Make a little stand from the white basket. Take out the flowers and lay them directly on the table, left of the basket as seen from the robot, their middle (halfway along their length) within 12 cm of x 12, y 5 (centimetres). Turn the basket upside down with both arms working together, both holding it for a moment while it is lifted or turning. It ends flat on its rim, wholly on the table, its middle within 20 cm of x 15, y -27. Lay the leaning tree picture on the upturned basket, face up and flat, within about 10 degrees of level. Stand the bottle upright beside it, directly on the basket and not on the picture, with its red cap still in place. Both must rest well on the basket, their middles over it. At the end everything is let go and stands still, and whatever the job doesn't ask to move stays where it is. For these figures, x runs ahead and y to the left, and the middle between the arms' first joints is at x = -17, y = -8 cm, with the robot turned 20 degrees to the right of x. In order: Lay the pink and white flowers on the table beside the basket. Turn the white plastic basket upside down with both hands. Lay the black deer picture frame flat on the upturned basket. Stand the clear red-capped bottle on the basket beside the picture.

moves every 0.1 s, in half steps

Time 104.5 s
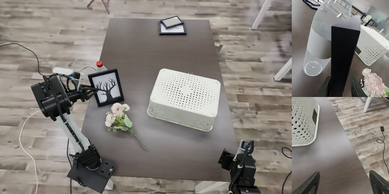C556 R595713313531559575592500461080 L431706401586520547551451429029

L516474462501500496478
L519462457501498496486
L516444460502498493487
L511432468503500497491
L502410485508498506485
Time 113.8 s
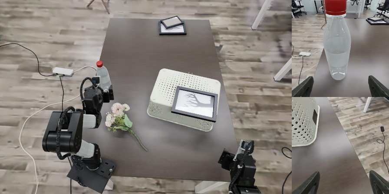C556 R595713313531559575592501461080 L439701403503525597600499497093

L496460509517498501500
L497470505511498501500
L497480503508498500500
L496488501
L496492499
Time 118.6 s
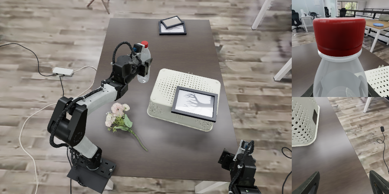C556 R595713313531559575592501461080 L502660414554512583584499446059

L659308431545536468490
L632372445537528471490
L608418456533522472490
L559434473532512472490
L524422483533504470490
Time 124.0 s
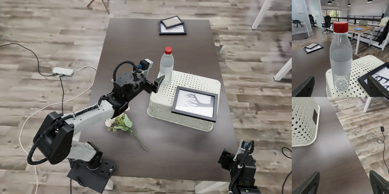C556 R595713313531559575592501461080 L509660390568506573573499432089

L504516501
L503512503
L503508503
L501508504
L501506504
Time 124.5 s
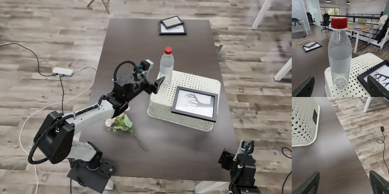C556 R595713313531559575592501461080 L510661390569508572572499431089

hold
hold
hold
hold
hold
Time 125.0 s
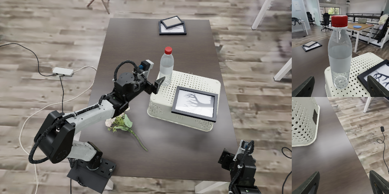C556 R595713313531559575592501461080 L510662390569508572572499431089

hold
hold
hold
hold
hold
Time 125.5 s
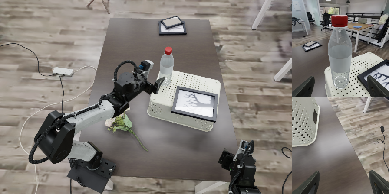C556 R595713313531559575592501461080 L510662390569508572572499431089

hold
hold
hold
hold
hold
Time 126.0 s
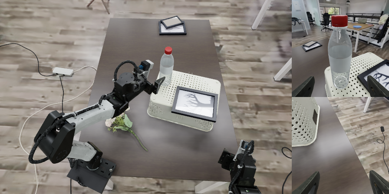C556 R595713313531559575592501461080 L510662390569508572572499431089

L500496500
done
